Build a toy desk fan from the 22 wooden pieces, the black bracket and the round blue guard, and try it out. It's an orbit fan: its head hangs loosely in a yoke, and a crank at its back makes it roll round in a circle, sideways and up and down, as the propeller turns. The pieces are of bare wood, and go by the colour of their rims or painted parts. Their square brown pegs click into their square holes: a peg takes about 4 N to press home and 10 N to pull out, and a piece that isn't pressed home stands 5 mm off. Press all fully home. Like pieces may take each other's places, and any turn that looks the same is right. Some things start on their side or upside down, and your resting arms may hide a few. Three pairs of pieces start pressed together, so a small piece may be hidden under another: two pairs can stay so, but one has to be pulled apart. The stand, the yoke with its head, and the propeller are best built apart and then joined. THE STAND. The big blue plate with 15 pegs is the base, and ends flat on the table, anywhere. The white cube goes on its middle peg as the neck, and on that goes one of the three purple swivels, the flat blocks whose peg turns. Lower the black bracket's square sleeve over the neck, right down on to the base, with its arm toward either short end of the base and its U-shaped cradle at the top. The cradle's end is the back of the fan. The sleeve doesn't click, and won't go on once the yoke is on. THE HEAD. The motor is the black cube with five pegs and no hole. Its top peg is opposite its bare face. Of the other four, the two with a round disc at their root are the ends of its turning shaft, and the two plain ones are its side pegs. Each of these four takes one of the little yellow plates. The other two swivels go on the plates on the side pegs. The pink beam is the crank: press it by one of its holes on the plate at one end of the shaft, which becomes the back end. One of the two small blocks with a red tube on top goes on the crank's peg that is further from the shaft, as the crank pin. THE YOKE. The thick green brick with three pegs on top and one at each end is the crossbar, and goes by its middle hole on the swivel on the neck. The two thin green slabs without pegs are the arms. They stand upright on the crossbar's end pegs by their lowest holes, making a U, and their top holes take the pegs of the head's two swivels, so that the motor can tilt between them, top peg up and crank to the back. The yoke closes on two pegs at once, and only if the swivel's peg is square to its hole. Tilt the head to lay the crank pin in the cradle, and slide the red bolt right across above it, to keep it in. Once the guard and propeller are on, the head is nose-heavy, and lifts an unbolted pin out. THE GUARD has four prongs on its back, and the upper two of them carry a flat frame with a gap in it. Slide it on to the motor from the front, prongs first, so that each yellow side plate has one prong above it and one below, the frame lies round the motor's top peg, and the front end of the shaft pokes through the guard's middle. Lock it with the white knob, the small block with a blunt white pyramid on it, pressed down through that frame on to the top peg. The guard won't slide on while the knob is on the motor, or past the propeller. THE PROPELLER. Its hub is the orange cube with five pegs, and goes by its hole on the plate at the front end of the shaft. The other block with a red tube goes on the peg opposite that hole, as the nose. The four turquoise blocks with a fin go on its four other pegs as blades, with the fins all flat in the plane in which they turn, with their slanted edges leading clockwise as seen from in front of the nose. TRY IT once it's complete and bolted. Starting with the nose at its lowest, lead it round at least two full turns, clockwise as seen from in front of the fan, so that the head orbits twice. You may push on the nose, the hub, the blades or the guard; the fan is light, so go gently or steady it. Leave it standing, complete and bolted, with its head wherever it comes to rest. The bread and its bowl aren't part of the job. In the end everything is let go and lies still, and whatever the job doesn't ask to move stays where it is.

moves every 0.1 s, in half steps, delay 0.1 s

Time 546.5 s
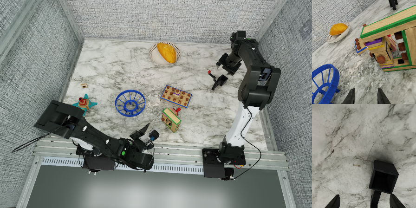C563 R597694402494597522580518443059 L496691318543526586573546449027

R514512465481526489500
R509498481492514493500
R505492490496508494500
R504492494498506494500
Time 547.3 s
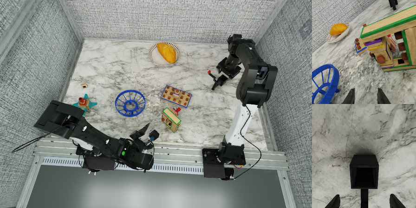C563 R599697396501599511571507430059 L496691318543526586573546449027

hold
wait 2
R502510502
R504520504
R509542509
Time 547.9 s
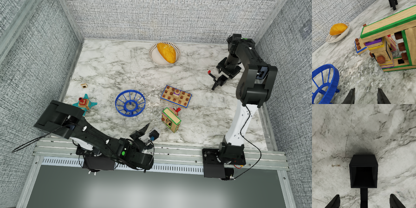C563 R599697397502599511571506429059 L496691318543526586573546449027

R513564511
R512574507498500500500
R510572505
R510552505
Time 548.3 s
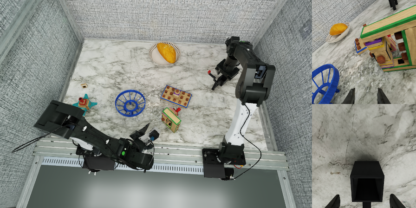C563 R599705398502599511571506429059 L496691318543526586573546449028

R512536505
R510526501
R510524497
R510522493
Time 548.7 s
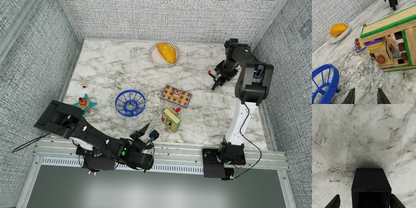C563 R599706400502599513571508430059 L496691318543526586573546449028

R509522491
R509524491496500500460
R507522492496500500460
R505520492496500500460
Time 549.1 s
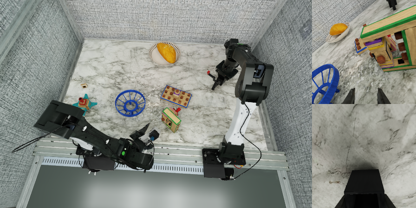C563 R600706400502599513571508429041 L496691318543526586573546449028

R505520492496500500460
R505520492496500500460
R505520492
R505520492
R505504492
R505490492
R479454483494480500490
R454418475494460500490
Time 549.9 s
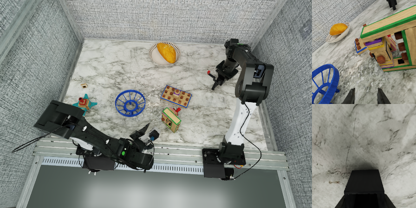C563 R600706400502599513571507430041 L496691318543526586573546449028

R420398467494428500490
R392382465500404502490
R371376464504386504490
R367384458504380506490
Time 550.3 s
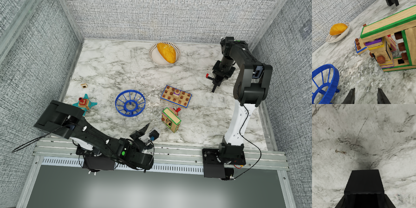C563 R587697395500600507593503463041 L496691318543526586573546449028

R371400450502378506490
R372414446500378506490
R370418444501378508490
R368420444503378510490
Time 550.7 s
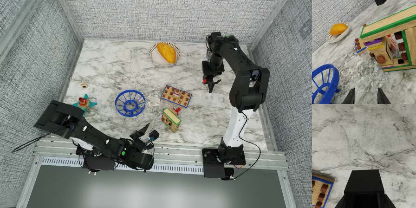C563 R568688389497600502597503523041 L496691318543526586573546449028

R362418445505378510490
R362416445507378512490
R356422441507380514490
R354430437507382514490
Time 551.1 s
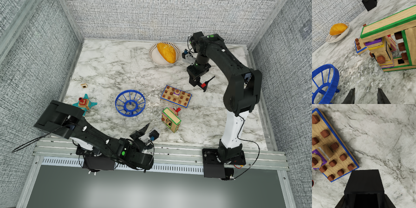C563 R546681383495600499566504575041 L496691318543526586573546449028

R384466445505416512490
R415502455501450510490
R456528471499478508490
R481538485501492508490
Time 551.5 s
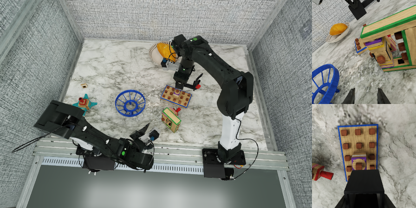C563 R532682375495600496536505593041 L496691318543526586573546449028

R484526495503496510490
R480510499507496512490
R480492501507496512490
R484484497505496512490
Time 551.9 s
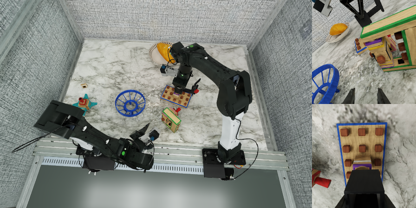C563 R532690375495600496536506593041 L496691318543526586573546449028

R486476497505498510490
R486474495503498510490
R488474493503498510490
R487474491503498510490
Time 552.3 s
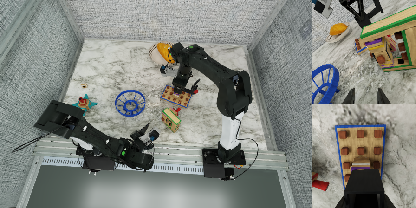C563 R531690376494600497535505593041 L496691318543526586573546449028

R488476493503498508490
R492478493503498508490
R496484496
R498492496
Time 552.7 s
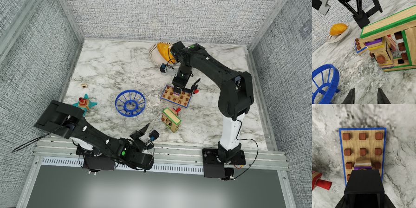C563 R530687375490599498535505594041 L496691318543526586573546449028

hold
hold
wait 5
R502508500498504502490
R504514498496508506490
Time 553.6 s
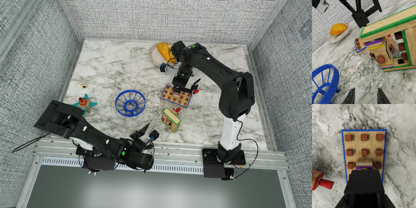C563 R530687375490599497535506594041 L496691318543526586573546449028

R502516498495510510490
R498510504499508510490
R497504512503508510490
R495500512505506508490
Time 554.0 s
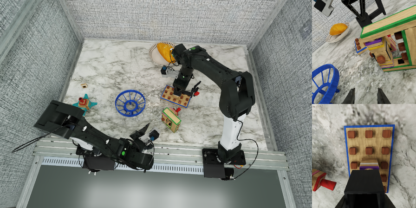C563 R531690373488599494536510593041 L496691318543526586573546449028

R495500510504504506490
R495500510504504504490
R495502510502504504490
R495502510502504504490
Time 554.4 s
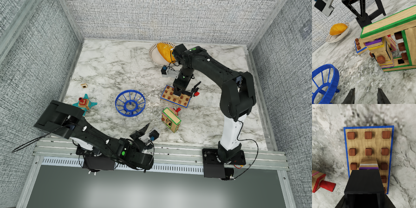C563 R531690373487599494536510593041 L496691318543526586573546449028

R495502510502504504490
R495502510502504504490
R497502510502504504490
R498502506
R500502504
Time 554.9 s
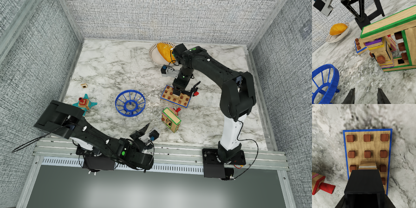C563 R530690374485599495536510593041 L496691318543526586573546449028

hold
hold
hold
hold
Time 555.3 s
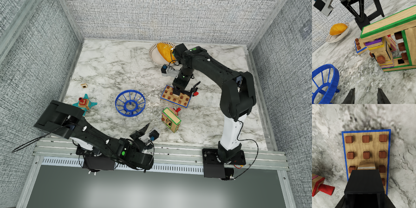C563 R530690374485599496538510592041 L496691318543526586573546449028

R502500502
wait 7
R500502500
hold
R500504500
R500504500
R500506500
R500506500
R500508500
R500508500
R500508500
R500510500
R500518500
R500524500
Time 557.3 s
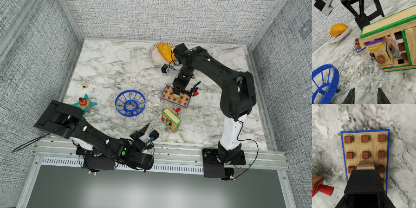C563 R530691375484599496538510592041 L496691318543526586573546449028

R500528500
R500528502
R500528502
R498530502
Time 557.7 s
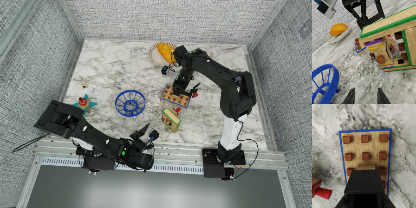C563 R530694374484599496538510592041 L496691318543526586573546449028

R498530502
R498532500
R498534500
R498534500
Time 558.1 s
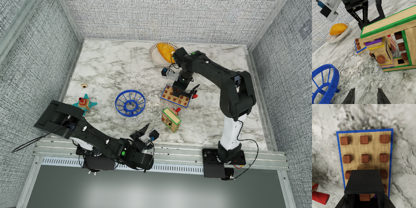C563 R530697374484599496538509592041 L496691318543526586573546449028

R498534500
R498534500
R500534498496500496490
R502536494494500494490
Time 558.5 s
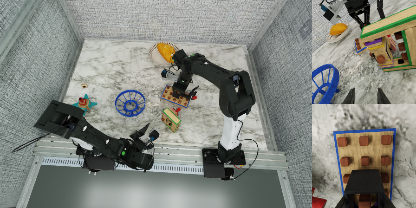C563 R530699374484599496538510592041 L496691318543526586573546449028

R502534494494500494490
R502534494494500494490
R504526494496500496490
R505524492496500494490
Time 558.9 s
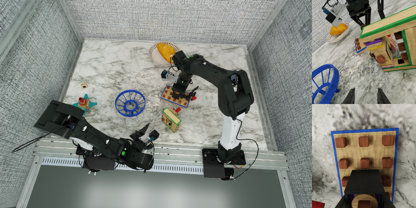C563 R530702374485599495538511592041 L496691318543526586573546449028

R507526490494500492490
R507524488494500492490
R507524490494500492490
R507524490494500492490
R509524489494500492490
R509524489494500492490
R506516494496500494490
R502510498498500496490
R504508498
R504510498
R504510498
R504510498
R504510498
R504510498
R504510498
R504508498
R502504500500500498490
R500500502500500500490
R500500502500500500516
R500500502500500500516
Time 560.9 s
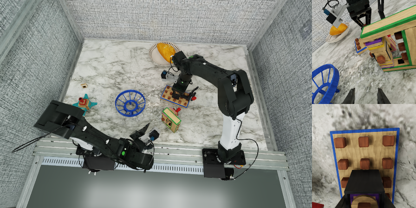C563 R530702374485599495538510592041 L496691318543526586573546449028

R500500502500502500515
R498494502
R498488504
R498488504
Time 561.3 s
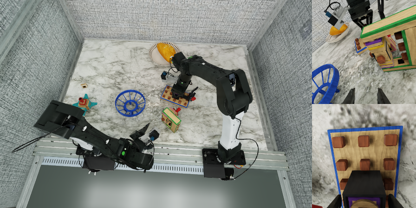C563 R531704374486599494538511592056 L496691318543526586573546449028

R500474504 L503494508484496501508
R504460502 L507486514468492504508
R522422527514504499500 L513476521440482502509
R537388550524508496500 L516476525418472501505
R565394606545520489500 L508490524404466506507
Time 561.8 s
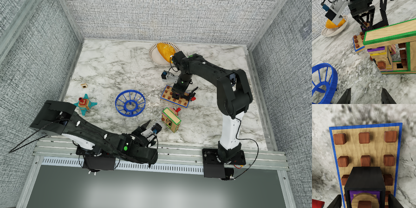C563 R532699376487599495540510591056 L500684322537543582579532447040

R587420647561528482500 L497506516396462509505
R585462643555526480500 L488518507394458509506
R570486630547522483500 L488524499392456509500
R536490592533512490500 L490524493394450505505
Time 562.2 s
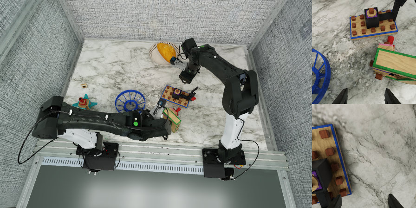C563 R544691392495598518551487585056 L503680330524573563589508456046

R512494561522504495500 L493516488396446499500
R500490538514500497500 L497510484397442495505
R498486528512500499500 L499504482399438492500
R496488526510500501500 L501502482401436490505
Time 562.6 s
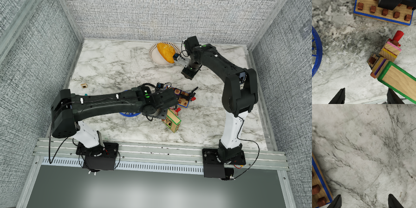C563 R547691398499597525553479582056 L505680337513596523599489490053

R495490522508498501500 L505500482401434490500
R495492518506498502500 L509496481403432488500
R499496512 L513492483403430486500
R500500506 L517490483405428484500
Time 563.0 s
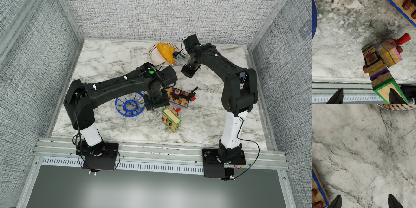C563 R547690400498596528553477582056 L505682342517598490595486526056

L519486487405428482500
L523486490419440485500
L528484496433452486500
L525482490453470489500
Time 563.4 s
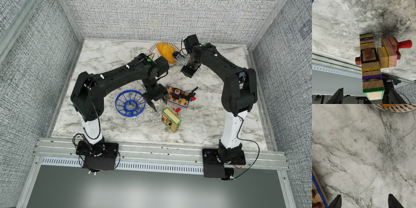C563 R546690401498596529553477582056 L505684344532587463580496560056

L517482487469482492500
L509484485480490495500
L505486490484494497500
L501488492486496499500
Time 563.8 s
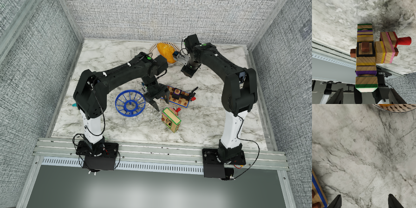C563 R547690401498596529553476582056 L507683344538581456574501567056

L501490492488496499500
L499494492490496501500
L498498494492498501500
L498500496
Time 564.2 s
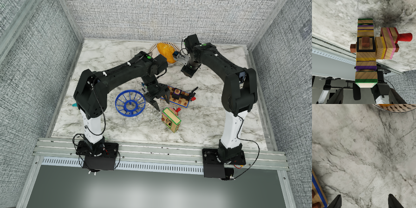C563 R547690401498596529553476582056 L508682343540579453573504568056

hold
hold
hold
hold
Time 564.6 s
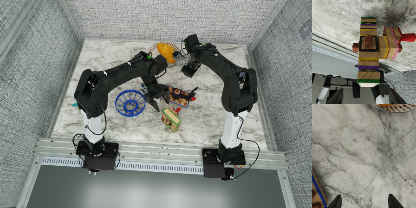C563 R547690401498596529553476582056 L508682343540578452573505569056

L506508498
L509518491
L519536485
L527554476
L527558476
L527552480
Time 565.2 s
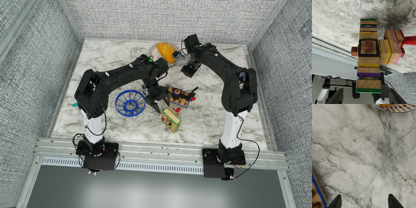C563 R547690401498596529553476582056 L510687340539578451573506568056

L523538490
L518528495
L512520497
L508516494
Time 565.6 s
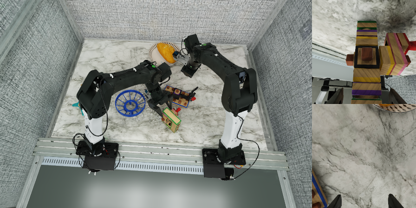C563 R547690401498596529553476582056 L512691340540578453572504569056

L503516492
L503514490
L501514490500502500460
L501514492500502500460
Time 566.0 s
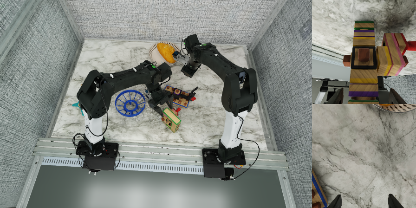C563 R547690401498596529553477582056 L512691340541578453572504569047

L502510494500502500464
L502510494500502500471
L502510496500502500471
L502510496500502500471
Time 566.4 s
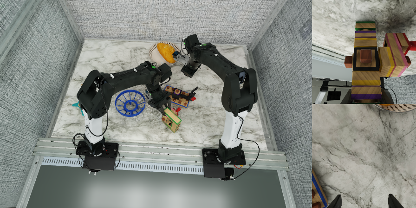C563 R547690401498596529553477582056 L512691340541578453572504569031

L502510496
L502510496
R528504496496504504500 L502496496
R556508490493506508500 L500482496
R600522466481512523500 L500448496502502500490
R626534438470514536500 L500414498504504498490
R612532403468514560500 L488382503532518492490
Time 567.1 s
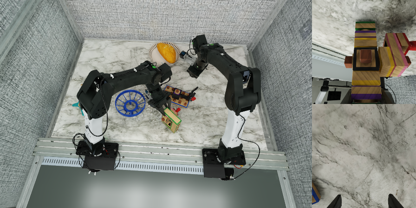C563 R563696398494598519562489578056 L513689339539579452573505569031

R579522385469512578500 L472366508559532484490
R516510371476508596500 L459380515583546485490
R470498374481508605500 L457394525597554486490
R428480382487508613500 L473418548606558489490
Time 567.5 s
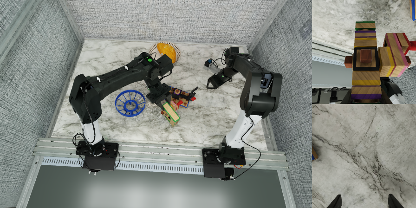C563 R579703380459591506570527566056 L510672340538588471583481553031

R405460396491510617500 L484436565610558495490
R405448420496510602500 L501442584612556499490
R414440441499510586500 L514436597618554500490
R440444468504506558500 L531428606621550504490
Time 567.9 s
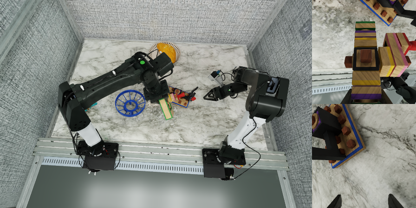C563 R569704366422562503552562558056 L509666346533594503593467514031

R461452484506504538500 L541420614625546508490
R475460492505502522500 L562418618627540514490
R483470489505502516500 L574418624629534518490
R485474487503502512500 L575456609613524517490
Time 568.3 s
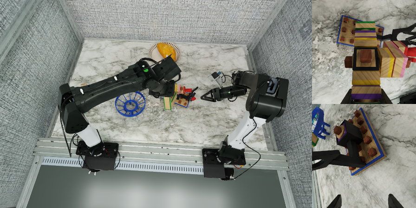C563 R566701365415553505546567559056 L517662355531586542594479473031

R487478487503502510500 L568498596597514514490
R491482491503500508500 L543510573568504506490
R494490494 L528496558550498495490
R496496494 L525470549537494484490
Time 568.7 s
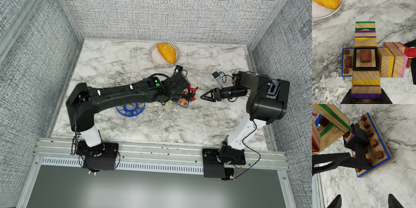C563 R565698364414550507544567560056 L523672360526575561592500460031

R498500496 L520476537529494484490
R500502496 L516480531525494484490
L514484529521494487490
L510480523517496491490
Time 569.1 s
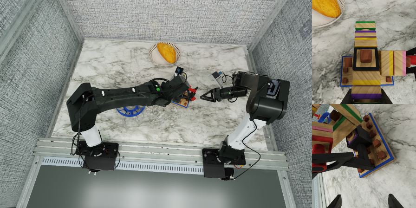C563 R564698364413549506543568559056 L525674363529569566592500461031

L507478520514496493490
L505476518512496495490
L505476518512496495490
L505476518512496495490
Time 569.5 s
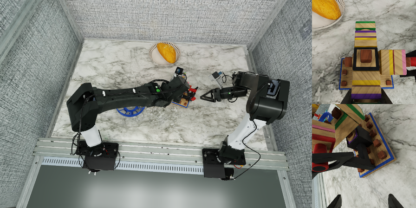C563 R564698364413549506542568559056 L525674363529568568592499461031

L505476518512496495490
L505476516512496495490
L505476514510496493490
L505476512510498493490
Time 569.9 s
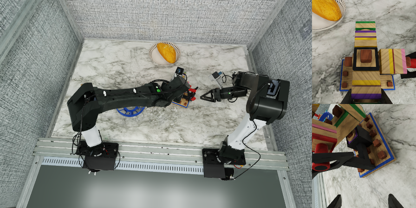C563 R564698364413549506542568559056 L525674364529567569592501461031

L505478508506498494490
L504484504504500494490
L502488502
L502488502
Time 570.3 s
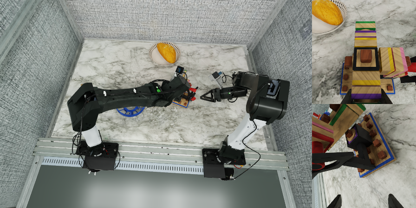C563 R564698364413549506542568559056 L526673365529564571592500462031

L500490500
L500492498
L500494498
L500494498
L500494498
L500494498
L500494498
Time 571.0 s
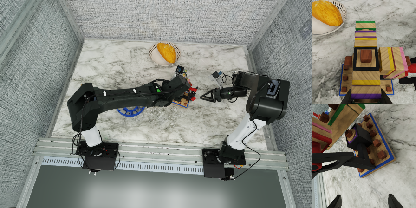C563 R564698364413549506542568559056 L526672365530563571592499462031

hold
hold
hold
hold
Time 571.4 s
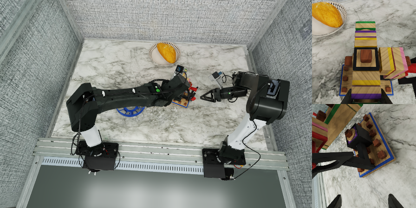C563 R564698364413549506543568559056 L526671365530563571592499462031

hold
L500508498500506502490
L500514496502510502490
L500514496502510502490
L500510500502506500490
L504506502
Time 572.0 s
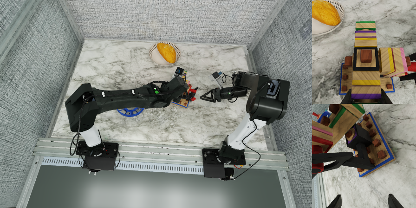C563 R564698364413549506543568559056 L526674364532564570591501458031

L502504504
L500504504
L500502504
hold
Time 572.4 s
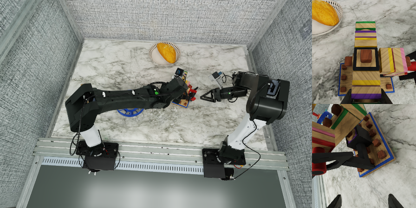C563 R564698364413549506543568559056 L526675364533563570590500457031

hold
hold
hold
hold
